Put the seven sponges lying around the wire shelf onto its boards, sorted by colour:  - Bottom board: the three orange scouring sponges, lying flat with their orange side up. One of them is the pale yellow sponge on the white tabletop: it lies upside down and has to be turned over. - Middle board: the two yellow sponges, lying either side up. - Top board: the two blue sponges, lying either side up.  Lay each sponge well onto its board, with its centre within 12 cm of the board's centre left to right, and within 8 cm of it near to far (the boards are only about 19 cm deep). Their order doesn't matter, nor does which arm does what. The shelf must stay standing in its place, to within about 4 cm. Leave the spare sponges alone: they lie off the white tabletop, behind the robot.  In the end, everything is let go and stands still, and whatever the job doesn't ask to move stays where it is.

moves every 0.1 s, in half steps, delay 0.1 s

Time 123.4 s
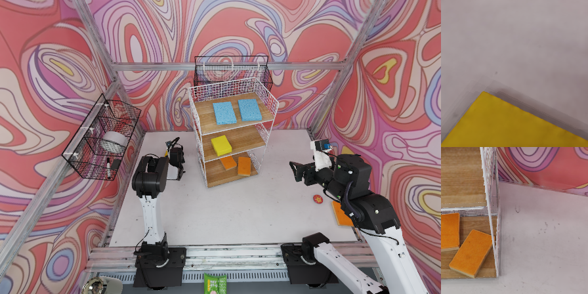C551 R574636344474540588596500529091 L424716415465544583592498540040

L439526458494504503500
L436524453491502502500
L433524447490502504500
L435526448489502502500
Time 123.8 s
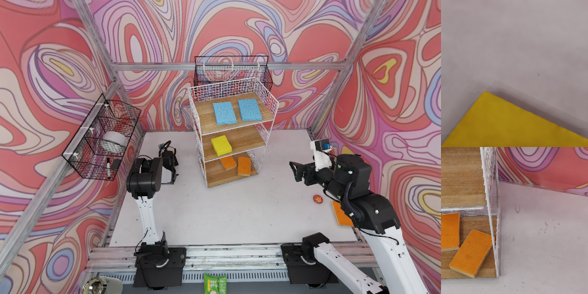C551 R574636344474540588596500529091 L415716411465542584592497539040

L438526448489502502500
L440526449490502501500
L442526447490504501500
L442526447490504501500
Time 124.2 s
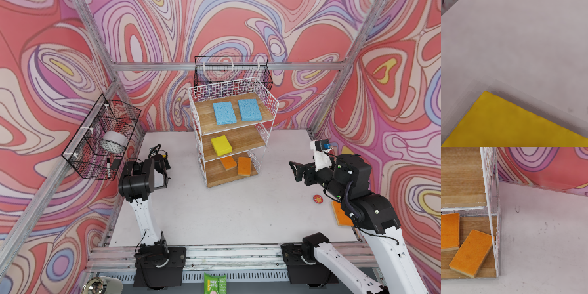C551 R574636344474540588596500529091 L405716405465543583592498540040

L442528447489502502500
L442528447487500501500
L452530452489500499500
L457530455489500499500
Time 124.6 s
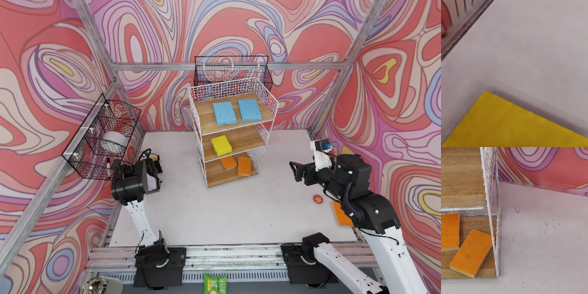C551 R574636344474540588596500529091 L395716399464543583592498540040

L476530465489500499500
L489530472489500499500
L495508480492500500500
L495488483494500500500
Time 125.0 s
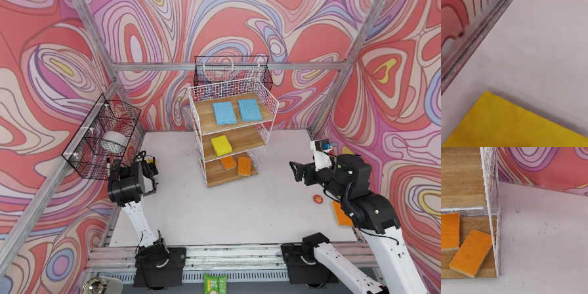C551 R574636344474540588596500529091 L391716397464543583592499540040

L497470481494500500500
L497456484493500501500
L499460484492500500520
L499472484489500499520
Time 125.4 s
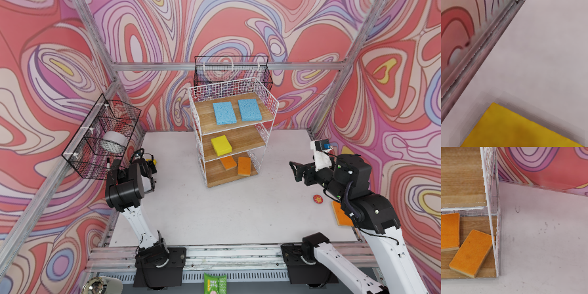C551 R574636344474540588596500529091 L391710396464543583591499541044

L499494487487500498511
L498506491490500498500
L496508496494500500500
L496502498
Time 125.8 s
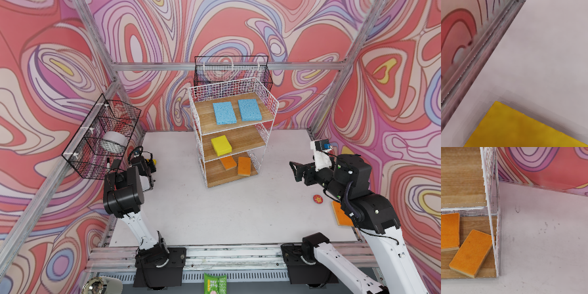C551 R574636344474540588596500529091 L391707394464546581591499541059

L494500500
L494500500
L494500500
L496498501
L497498503
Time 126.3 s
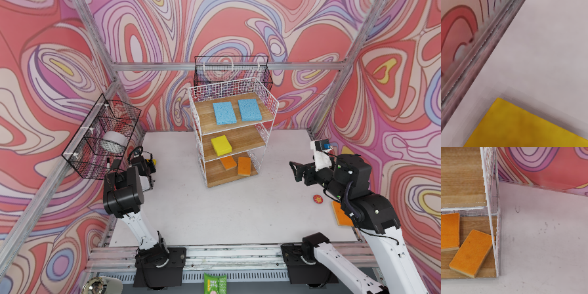C551 R574636344474540588596500529091 L391708394464547581591500541059

hold
hold
hold
hold
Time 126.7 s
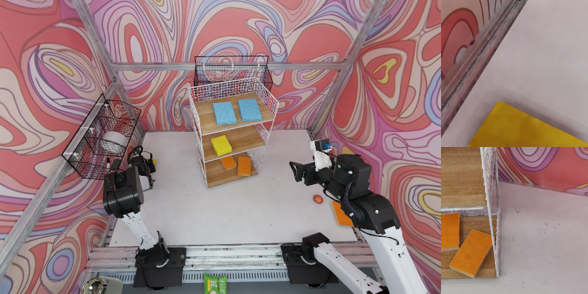C551 R574636344474540588596500529091 L391707394464547581591500541059

hold
L492492500501486501531
L486482499503470503531
L491474502504458502516
L503470506504450502500
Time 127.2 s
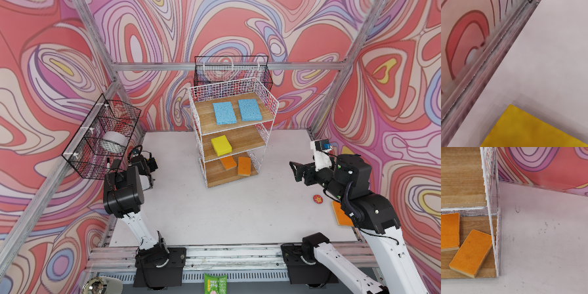C551 R574636344474540588596500529091 L389706394458546578589501546090

L510470505503446497500
L508472500503440495500
L507480493502438493500
L509490489502436490500
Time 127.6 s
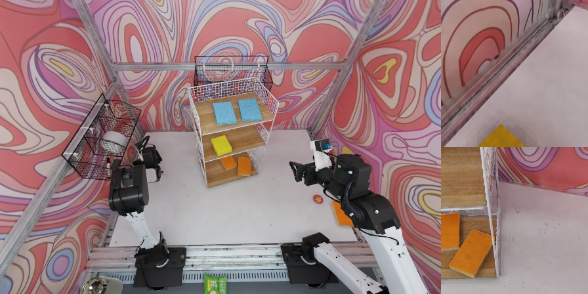C551 R574636344474540588596500529091 L392700398443544569577499564090

L515508481498436489500
L520524474495436488500
L526544463491438487500
L528550453486440488500
